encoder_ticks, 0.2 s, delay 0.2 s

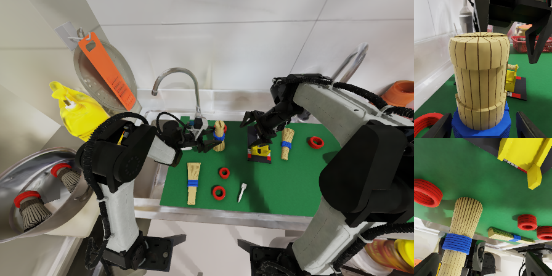R joints 2 117 102 -75 -33 70, 386 -122 124, -3 54 -84, -93 -32 -17, 85. L joints -11 126 50 75 64 2, 400 -7 95, 25 -97 -1, -97 -25 0, 62. Camera 78 -2 556, 55 7 -83, 7 -100 -3
2076,3383,3206,1190,1673,2849,85,1917,3487,2616,2896,2778,2070,62

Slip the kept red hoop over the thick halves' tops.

1970,3092,2887,1514,2031,2601,86,1916,3487,2615,2893,2766,2062,62
